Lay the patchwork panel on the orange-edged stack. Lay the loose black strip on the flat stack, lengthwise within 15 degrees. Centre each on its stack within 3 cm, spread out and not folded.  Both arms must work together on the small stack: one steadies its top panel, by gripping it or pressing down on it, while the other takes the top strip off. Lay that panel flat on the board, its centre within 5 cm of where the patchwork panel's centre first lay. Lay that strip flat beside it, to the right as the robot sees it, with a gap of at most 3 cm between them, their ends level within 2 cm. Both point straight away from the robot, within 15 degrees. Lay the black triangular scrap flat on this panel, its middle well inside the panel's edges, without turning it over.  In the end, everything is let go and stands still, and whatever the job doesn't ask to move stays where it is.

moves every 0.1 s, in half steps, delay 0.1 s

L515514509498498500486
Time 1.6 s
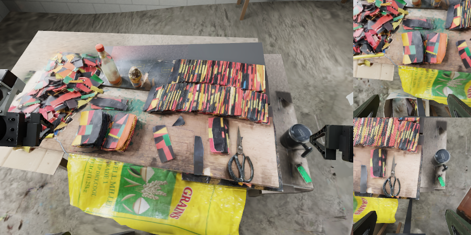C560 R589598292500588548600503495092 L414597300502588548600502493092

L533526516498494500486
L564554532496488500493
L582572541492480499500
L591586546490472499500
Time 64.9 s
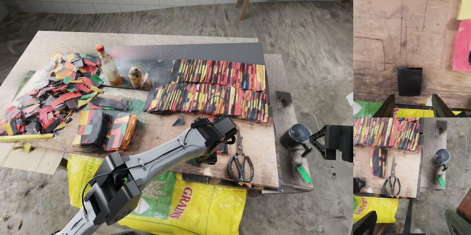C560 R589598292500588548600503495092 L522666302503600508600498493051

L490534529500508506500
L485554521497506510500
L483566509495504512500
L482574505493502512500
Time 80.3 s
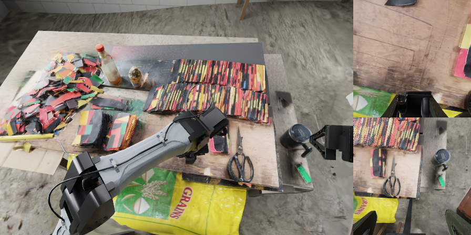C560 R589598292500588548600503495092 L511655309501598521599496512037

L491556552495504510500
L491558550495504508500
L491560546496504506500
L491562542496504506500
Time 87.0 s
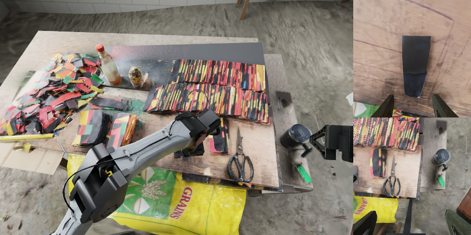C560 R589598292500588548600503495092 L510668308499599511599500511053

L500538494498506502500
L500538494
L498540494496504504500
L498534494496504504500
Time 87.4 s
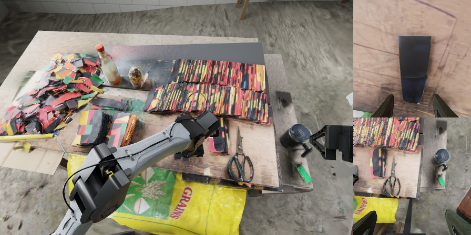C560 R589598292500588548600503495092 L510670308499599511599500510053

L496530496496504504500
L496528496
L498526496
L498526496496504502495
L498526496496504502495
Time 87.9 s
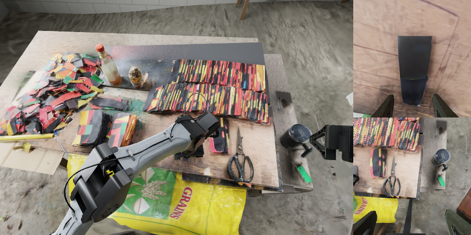C560 R589598292500588548600503495092 L510671308499599511600500510052

L496522494496502504492
L498514496498502502492
L498508498498500500492
L498508496498500502492
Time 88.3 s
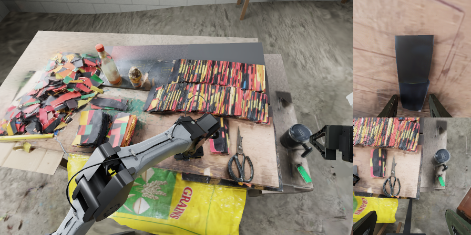C560 R589598292500588548600503495092 L510673308499599511600500508040

L496506496498500502492
L496506496498500502492
L496506496498500502492
L496506496498500502492
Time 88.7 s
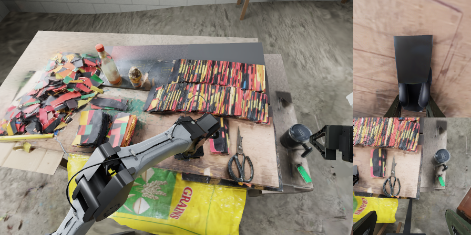C560 R589598292500588548600503495092 L510673308499599511600500508032

L496506496498500502495
L496506496498500502495
L496506496498500502506
L496506496
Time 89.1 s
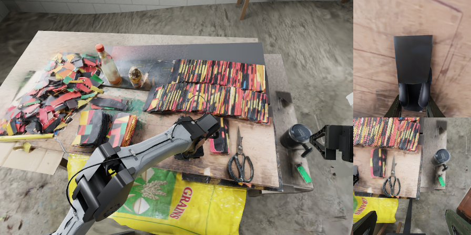C560 R589598292500588548600503495092 L510673308499599510600500508032

L496506496
L496506496
L496506498
L496506498
L496506496
L496506496
L496506496
L496506496
L496506496
L496506498
L498500498
L500492500500500500500
L504484502
L506476504502500496500
L506466504502500498500
L504456504
L508448507502500496500
L515442513504500494500
L519446517507500492500
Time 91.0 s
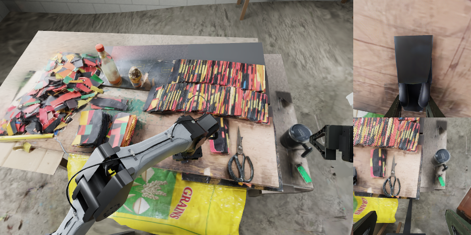C560 R589598292500588548600503495092 L508671306495600507600505508032

L521456517507498490500
L517468515507498492500
L515470513507498492500
L515470513507498492500
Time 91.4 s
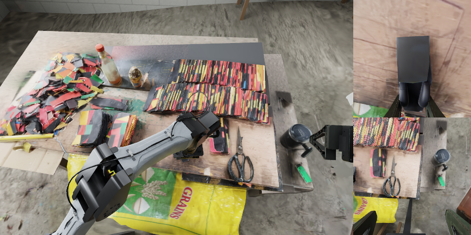C560 R589598292500588548600503495092 L508669307495600508600504508032

L515470513507498492500
L513474511505500492500
L508480507504500494500
L504486504
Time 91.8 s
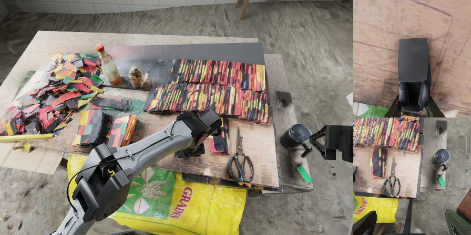C560 R589598292500588548600503495092 L510667308497600509600502508032

L502486502
L502488502
L502488502
L502488502
L502488502
L502488500
L502488502
L502490502
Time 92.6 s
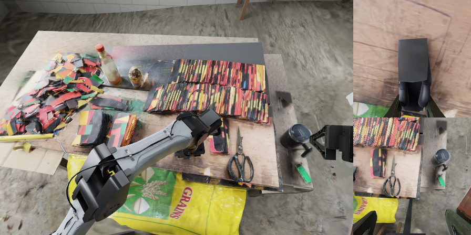C560 R589598292500588548600503495092 L510667308498600510600501508032

L500494500
hold
hold
hold
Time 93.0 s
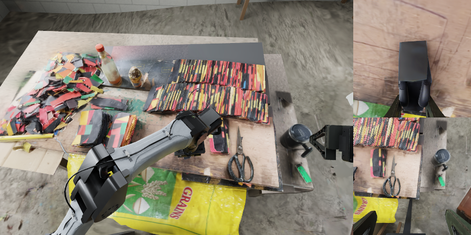C560 R589598292500588548600503495092 L510666308498599510600501508032

L500488506
L499472512
L503458518
L503458520
L496458524
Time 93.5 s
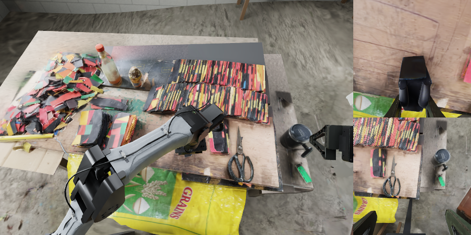C560 R589598292500588548600503495092 L511657309500599511600500507032

L490458527500500502500
L488456529504500502500
L484460527506500502500
L476466531508508503500
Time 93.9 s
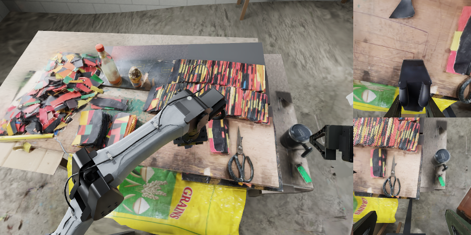C560 R589598292500588548600503495092 L510643312503599514600496507032

L467462540512514503500
L444464555511538509500
L430456566513558511500
L419460573515576517500
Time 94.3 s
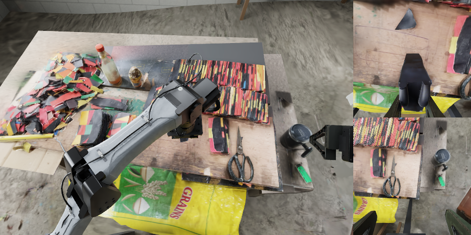C560 R589598292500588548600503495092 L504638317503599517600498494032

L415472573515586523500
L415482569512594527500
L418488567512596531500
L417490569512598533500
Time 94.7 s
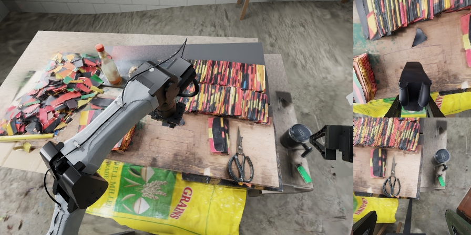C560 R589598292500588548600503495092 L490633328502598521589508456032

L419488571514598533500
L417484571512598531500
L415482571510598531500
L409482570510598529500
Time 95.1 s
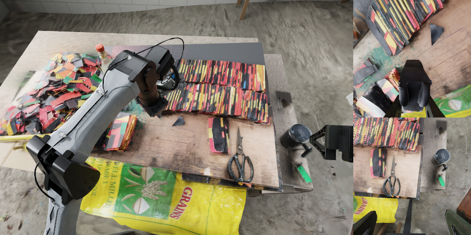C560 R589598292500588548600503495092 L476631338500597526559521422032

L404494566506598528500
L398508562504598526500
L396508563505600520500
L410528552503590512500
